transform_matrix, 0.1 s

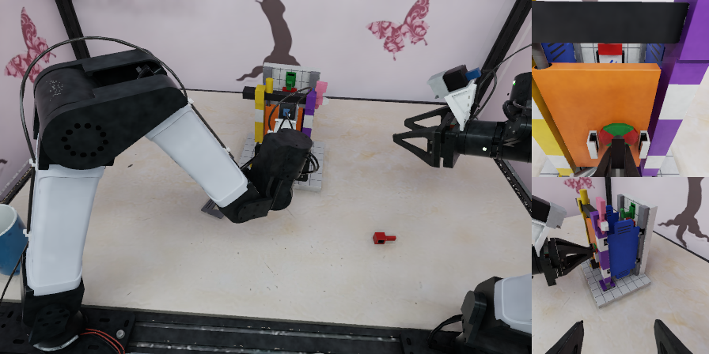R 317 -230 191, 52 79 -31, 83 -55 -1, 59. L 363 -20 116, 98 -11 -17, -11 -99 1, 10. Camera -193 5 543, 72 2 -69, 5 -100 3
right matrix: 0.181 0.832 0.524 0.317 0.252 -0.554 0.793 -0.230 0.951 -0.012 -0.310 0.191; gripper: 0.059
left matrix: 0.174 -0.111 0.978 0.363 -0.012 -0.994 -0.111 -0.020 0.985 0.007 -0.175 0.116; gripper: 0.010

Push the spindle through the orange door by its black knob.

right matrix: 0.180 0.833 0.523 0.317 0.251 -0.553 0.794 -0.230 0.951 -0.011 -0.309 0.191; gripper: 0.060
left gripper: 0.008
